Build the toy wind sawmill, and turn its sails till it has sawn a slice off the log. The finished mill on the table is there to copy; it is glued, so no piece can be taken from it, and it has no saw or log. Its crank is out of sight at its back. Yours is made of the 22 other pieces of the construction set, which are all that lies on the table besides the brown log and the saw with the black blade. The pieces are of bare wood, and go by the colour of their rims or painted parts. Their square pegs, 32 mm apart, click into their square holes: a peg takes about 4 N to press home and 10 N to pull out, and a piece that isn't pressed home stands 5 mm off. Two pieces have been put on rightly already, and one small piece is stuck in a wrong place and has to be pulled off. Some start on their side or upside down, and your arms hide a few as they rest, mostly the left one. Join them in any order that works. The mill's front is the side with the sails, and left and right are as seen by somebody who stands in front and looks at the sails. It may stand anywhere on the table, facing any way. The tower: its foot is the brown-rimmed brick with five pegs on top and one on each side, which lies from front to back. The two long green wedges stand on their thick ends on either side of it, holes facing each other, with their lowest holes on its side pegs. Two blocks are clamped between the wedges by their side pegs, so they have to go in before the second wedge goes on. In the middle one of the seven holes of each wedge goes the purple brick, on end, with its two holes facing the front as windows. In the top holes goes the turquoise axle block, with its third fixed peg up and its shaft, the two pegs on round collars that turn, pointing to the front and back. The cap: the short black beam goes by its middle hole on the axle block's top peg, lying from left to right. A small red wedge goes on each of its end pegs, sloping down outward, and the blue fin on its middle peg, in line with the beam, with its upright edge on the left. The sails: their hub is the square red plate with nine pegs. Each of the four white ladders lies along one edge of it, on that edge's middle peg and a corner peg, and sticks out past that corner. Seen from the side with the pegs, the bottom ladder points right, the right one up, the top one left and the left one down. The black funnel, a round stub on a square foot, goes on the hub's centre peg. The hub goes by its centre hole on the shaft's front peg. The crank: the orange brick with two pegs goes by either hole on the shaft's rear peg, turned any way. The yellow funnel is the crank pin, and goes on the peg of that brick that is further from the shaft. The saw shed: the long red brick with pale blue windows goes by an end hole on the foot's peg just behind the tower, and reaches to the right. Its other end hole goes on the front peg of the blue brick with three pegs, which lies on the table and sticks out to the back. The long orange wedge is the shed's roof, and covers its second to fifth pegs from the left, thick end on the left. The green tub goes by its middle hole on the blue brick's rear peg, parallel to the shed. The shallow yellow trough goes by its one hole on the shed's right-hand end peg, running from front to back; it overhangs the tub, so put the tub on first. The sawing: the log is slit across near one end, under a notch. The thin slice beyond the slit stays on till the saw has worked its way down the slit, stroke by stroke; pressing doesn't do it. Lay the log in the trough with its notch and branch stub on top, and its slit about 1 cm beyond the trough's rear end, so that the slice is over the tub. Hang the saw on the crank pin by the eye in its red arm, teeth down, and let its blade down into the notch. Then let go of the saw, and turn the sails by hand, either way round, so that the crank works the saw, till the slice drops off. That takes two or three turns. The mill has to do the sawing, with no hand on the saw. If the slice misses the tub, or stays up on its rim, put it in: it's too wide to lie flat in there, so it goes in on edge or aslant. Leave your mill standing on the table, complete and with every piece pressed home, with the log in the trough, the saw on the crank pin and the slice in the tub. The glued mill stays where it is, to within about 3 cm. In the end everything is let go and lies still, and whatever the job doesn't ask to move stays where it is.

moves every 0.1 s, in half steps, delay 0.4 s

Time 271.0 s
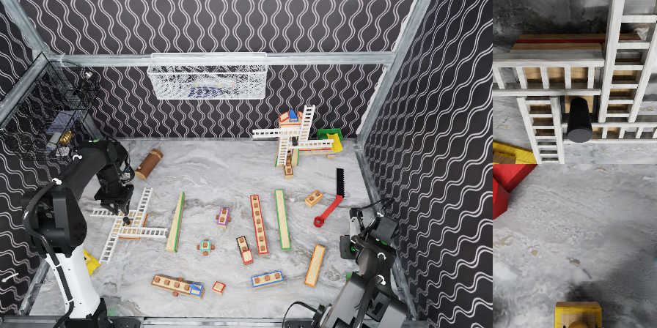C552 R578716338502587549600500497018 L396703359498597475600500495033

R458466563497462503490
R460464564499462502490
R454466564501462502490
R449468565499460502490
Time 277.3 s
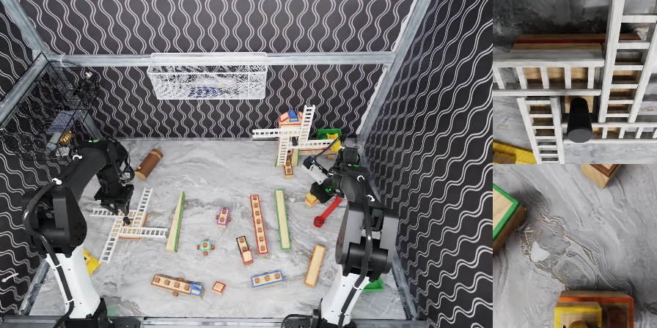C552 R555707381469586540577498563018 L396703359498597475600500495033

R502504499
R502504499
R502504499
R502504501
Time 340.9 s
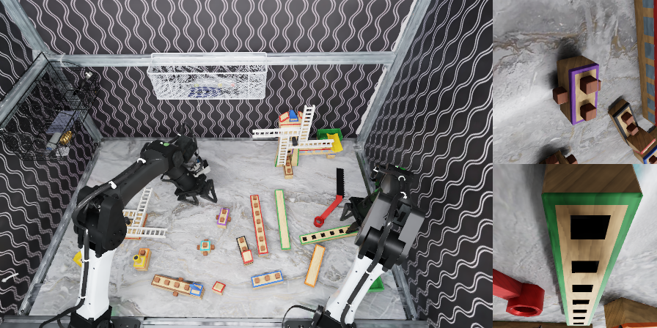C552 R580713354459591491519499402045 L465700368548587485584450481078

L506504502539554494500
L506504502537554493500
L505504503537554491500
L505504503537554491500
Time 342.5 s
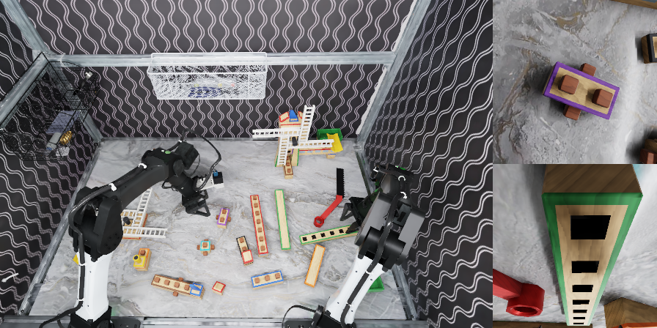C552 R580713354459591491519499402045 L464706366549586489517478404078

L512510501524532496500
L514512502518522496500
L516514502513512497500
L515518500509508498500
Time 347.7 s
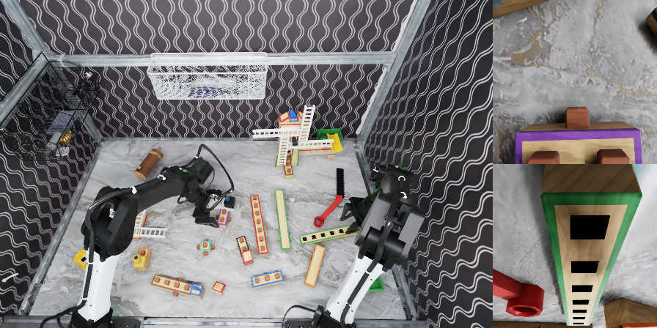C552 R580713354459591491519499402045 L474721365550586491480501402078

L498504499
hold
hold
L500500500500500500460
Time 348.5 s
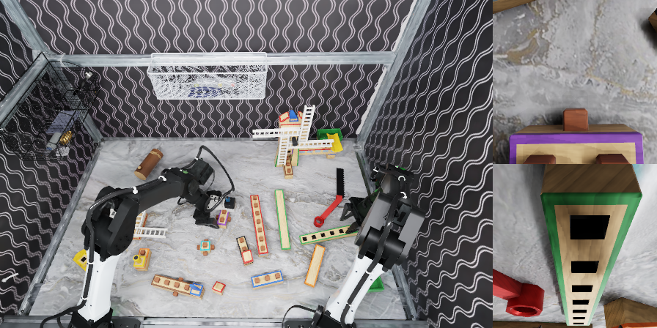C552 R580713354459591491519499402045 L474723364550586491482500402070

hold
hold
hold
hold
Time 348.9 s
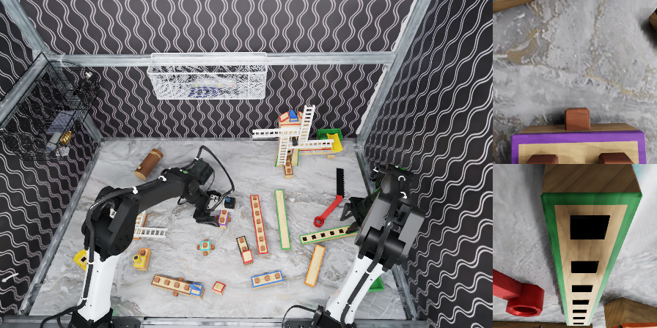C552 R580713354459591491519499402045 L474723364550586491482500402063

L500484500
L498468499
L495442495504498493490
L491416494508496486490
L483400479515492473490
L481384470523492461490
L480386468530492450490
L484392473535492445490
L490408475537494448490
L493418473536496452490
L500424484532500457490
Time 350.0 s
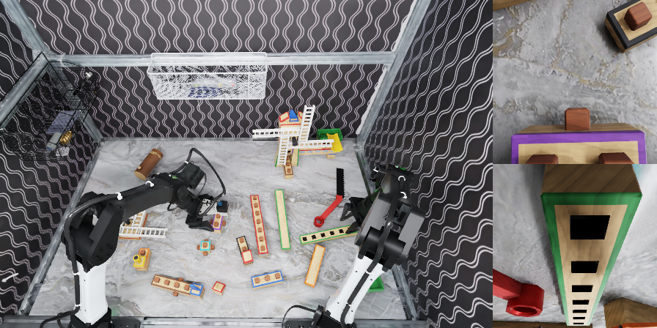C552 R580713354459591491519499402045 L469716356555583494485503401063

L501430490529500460490
R493484502504496501500 L507436504525502469490
R486470507505494503500 L510446511520502479490
R458462509511486507513 L512450516517502484490
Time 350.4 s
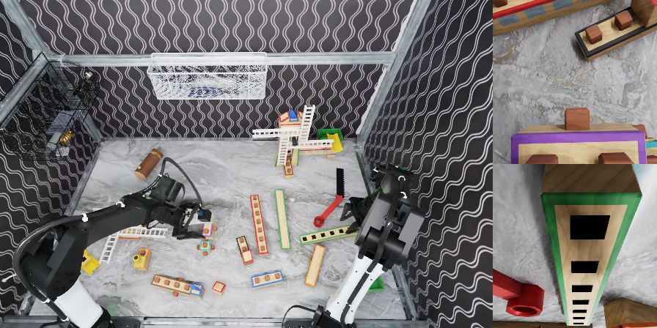C552 R580713354459591491519499402045 L463710347569572505491516402063

R432454513518478509513 L508454515514502487490
R423452517522476510508 L508458510512502487490
R414454510525474515500 L506458510511502489490
R415460508524474517500 L506462510511502490490
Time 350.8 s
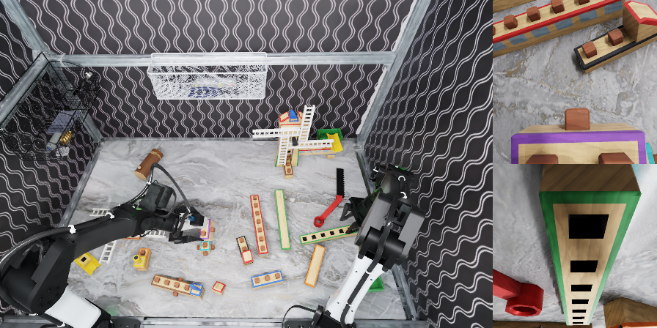C552 R580713354459591491519499402045 L462707345576565510493522403063

R417468507524476517500 L505476505506500493490
R413466508526474517500 L503488505
R409464507530472518500 L501496504
R417466507528474518500
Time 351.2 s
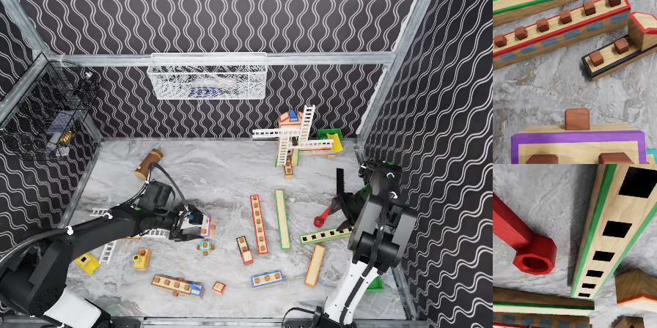C552 R568708355456589492531507405057 L463704346578561512494526404063

R415466502530472518500
R413466500530472520500
R422468498528474520500
R418466497530472520500
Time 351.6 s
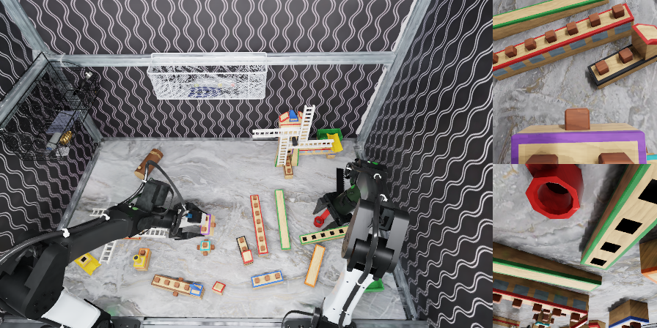C552 R555704354450587493542517411057 L464702347580559513494528404063

R416466496531470523500
R428472497528474520500
R426470499529470522500
R422470498533468525500
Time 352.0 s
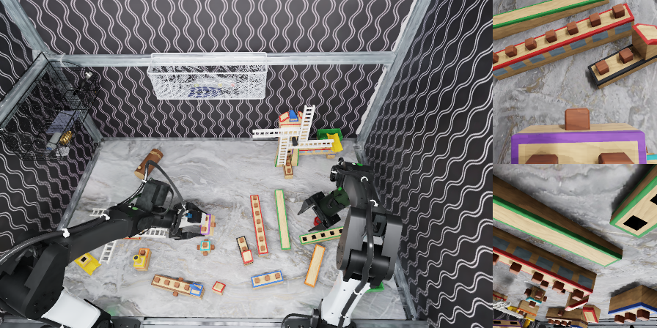C552 R542700351445583494551528419057 L464702347580559513495528404063

R412468495534462528500
R408466494535460530500
R413464500537460533500
R417466501536460535500
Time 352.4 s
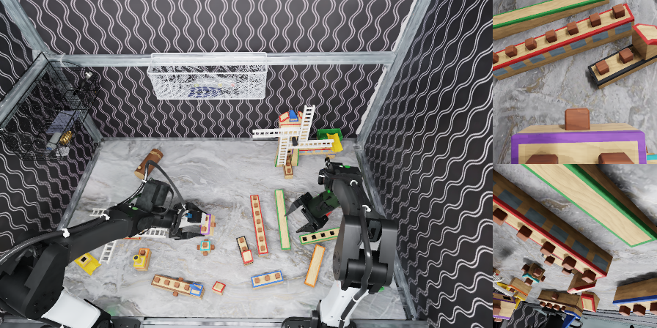C552 R531697349440579493559539430057 L464702347580559513495528404063

R420468505536458535500
R421472510536458535500
R421476518536458535500
R422480527536458535500
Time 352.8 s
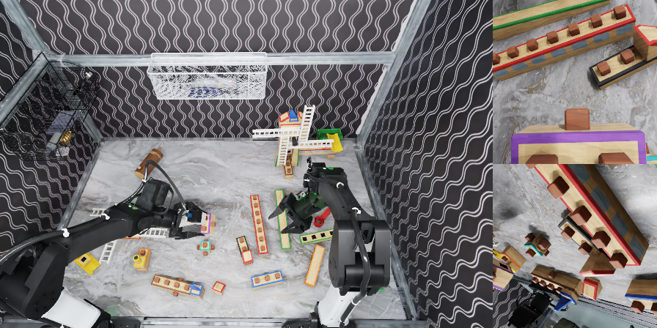C552 R518694346433573489566553447057 L464701347580559513495528404063

R422482535538460535500
R421484539538460537500
R421486539538460537500
R420490537539460539500
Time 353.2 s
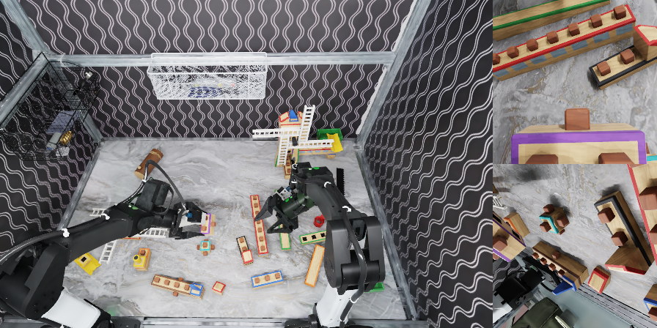C552 R507692344427566483568567468057 L464701347580559513495528404063

R421492531537460539500
R424492527535464538500
R440490523529472532500
R447490519525478530500
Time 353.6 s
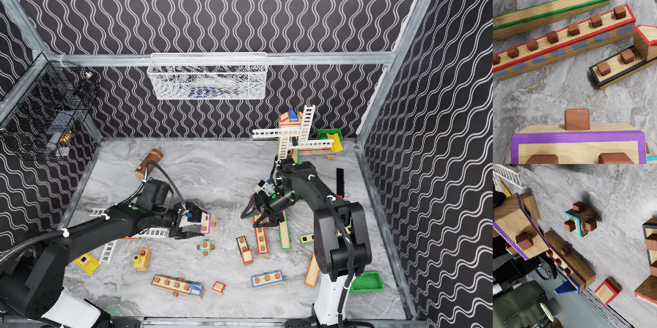C552 R497692347423560477563577491057 L464701347580559513495528404063

R454488517523482529500
R456490519522484527500
R460490516517486523500
R465492515513490520500
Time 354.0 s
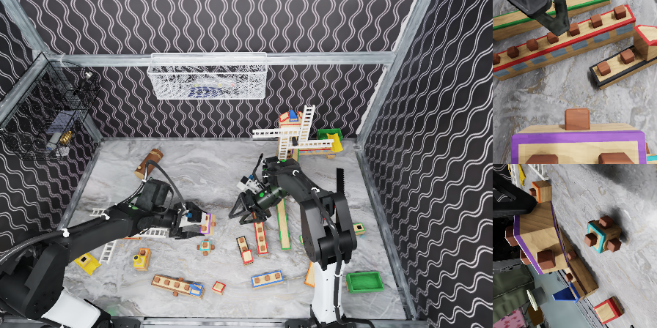C552 R488693349421554470553584510057 L464701347580559513495528404063

R468492512511492520500
R466494510510494517500
R467496508510494517500
R467498508508494517500
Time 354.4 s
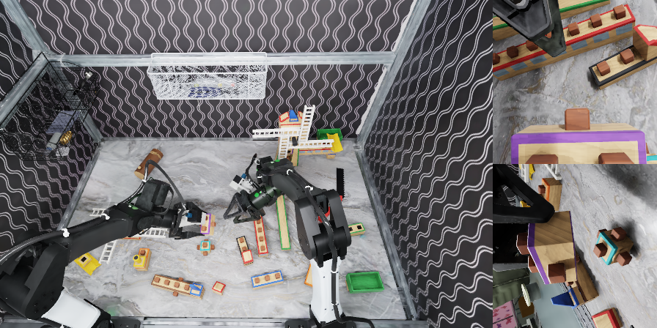C552 R484694349420551468548586518057 L464701347580559513495528404063

R473498507505496514500
R480500507503498513500
R484498506501498511500
R484498506499498510500
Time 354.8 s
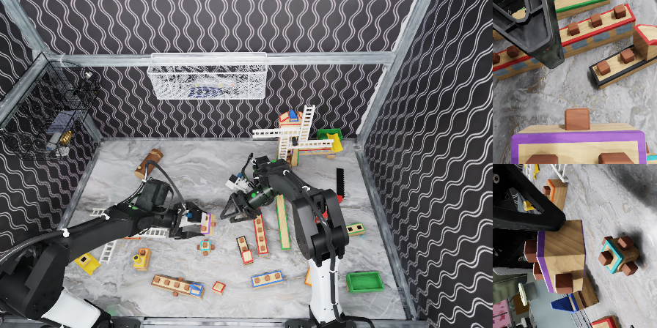C552 R481694349420550468544587524057 L464701347580559513495528404063

R486498505499498510500
R486498505499498510500
R486496505499498510500
R490494506502500509500
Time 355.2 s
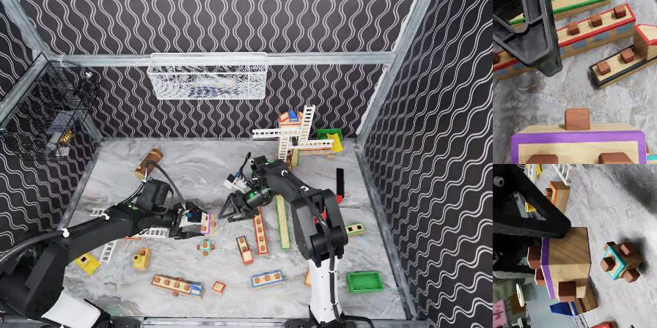C552 R480694350419549468543587526057 L464701347580559513495528404063

R495492505503500505500
R497492505
R499496504
R499496502
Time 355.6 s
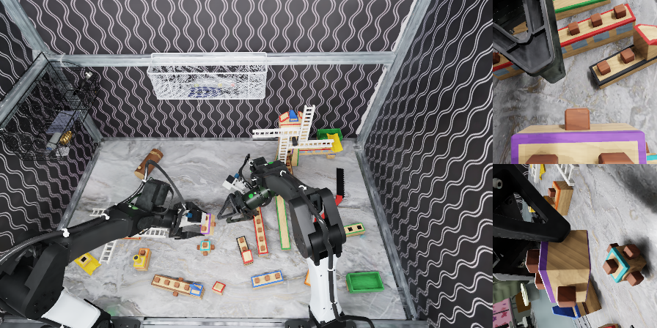C552 R479695349418547466540588524057 L464701347580559513495528404063

hold
hold
hold
R495500497
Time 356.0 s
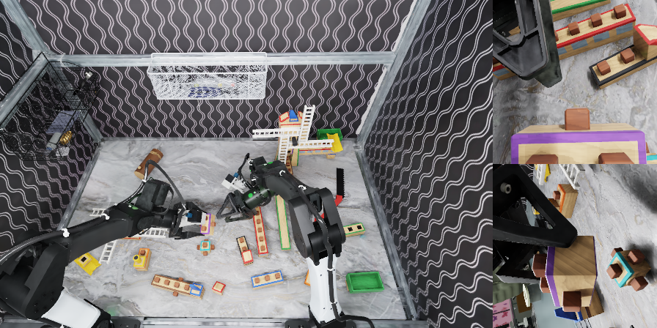C552 R478694350417545467539589525057 L464701347580559513495528404063

R489502495501498498500
R484506491
R480508490
R480512490499500498500
R482514489
R485518488
R487518486495502497500
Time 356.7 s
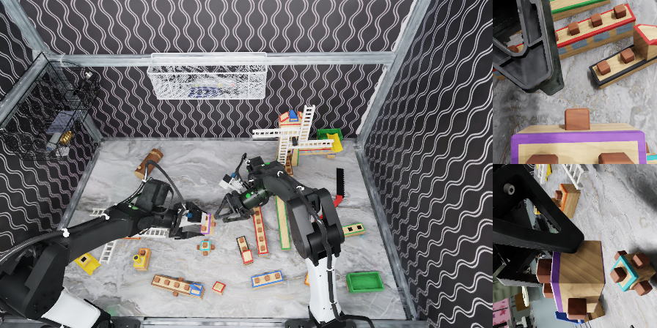C552 R476694349417545466538589526057 L464701347580559513495528404063

R492514492
R494512492
R494514490
R497514489
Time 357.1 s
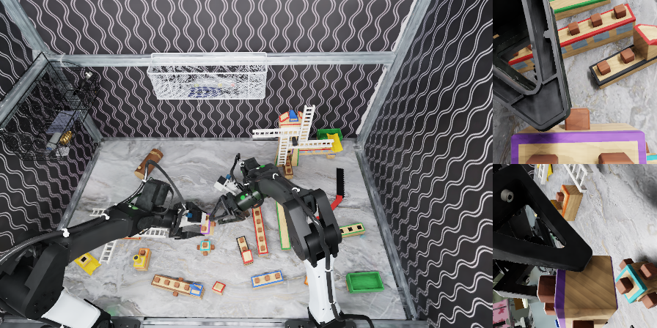C552 R472695348418545466538589527057 L464701347580559513495528404063

R495512488
R496508491
R496508491
R498508491
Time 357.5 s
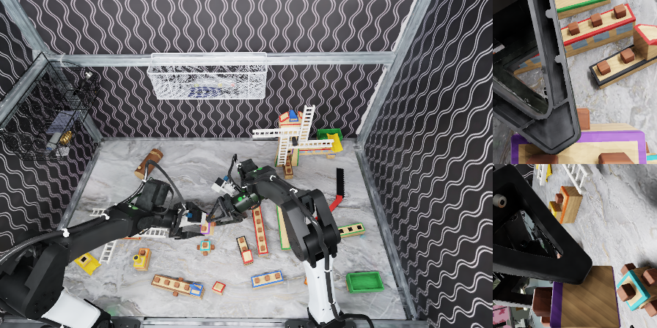C552 R470696348418545465538589526057 L464701347580559513495528404063

R500506492
R504504493
R506502493
R506502493
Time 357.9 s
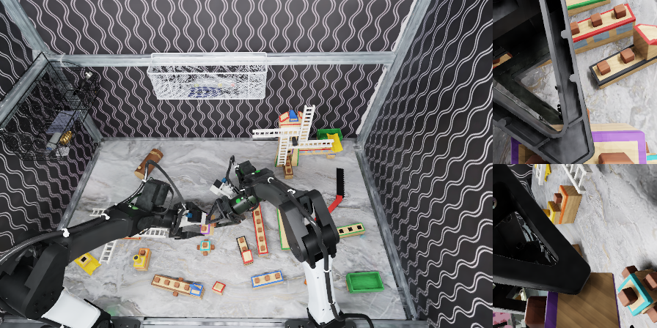C552 R469698347418545465538589526057 L464701347580559513495528404063

R506502493
R505500495
R502496499
R502492501
